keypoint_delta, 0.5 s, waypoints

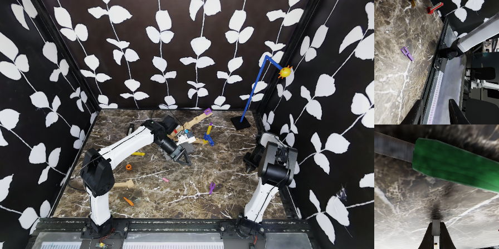R 344 873 395, -16 96 -22, 77 -2 -64, 7. L 9 686 345, 73 52 -45, 25 -81 -54, 33. Camera 892, 1 77 64, 100 -1 0

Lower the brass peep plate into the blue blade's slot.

R472435500532498605526505622 L478453528516516538515503566
